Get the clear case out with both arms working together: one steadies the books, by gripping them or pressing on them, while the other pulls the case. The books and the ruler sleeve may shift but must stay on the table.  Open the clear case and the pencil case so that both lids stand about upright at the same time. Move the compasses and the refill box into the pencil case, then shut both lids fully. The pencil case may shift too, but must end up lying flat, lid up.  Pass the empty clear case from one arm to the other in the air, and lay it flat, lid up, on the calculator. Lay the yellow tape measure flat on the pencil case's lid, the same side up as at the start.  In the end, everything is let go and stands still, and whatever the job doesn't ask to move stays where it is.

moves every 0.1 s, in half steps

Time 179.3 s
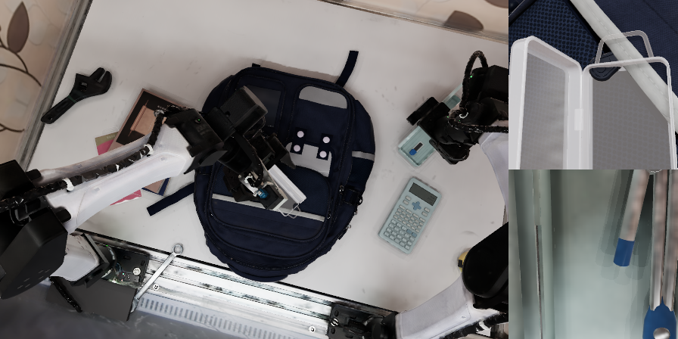C580 R599684304507598520569510428092 L511665272563571468430534436089

R503492495516502506495 L499500496501500496495
R506490492533506510495 L497502495504500493495
R510482491547508513495 L495502495508500492495
R513478501556508517495 L494504499513500493495
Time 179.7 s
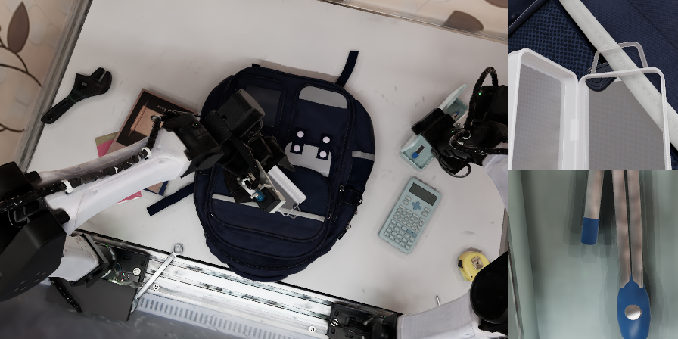C580 R600684299505595532566521427086 L511665271566568468432537437083

R511478512560506516495 L490504500513500493495
R508480517562506518495 L489506499515498492495
R508484517553504514495 L487506499515498494495
R508488517544502512495 L485508499515498494495
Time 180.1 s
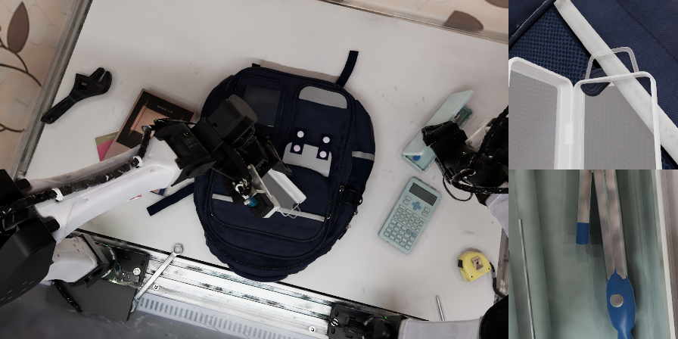C580 R602681298501584555559544432078 L510664270570564470434544439076

R508494517531500507495 L485510499516498496495
R504498516520498505495 L485510499516498496495
R501500512511496503495 L485512498514498497495
R500504508507496504495 L483512498514496499495
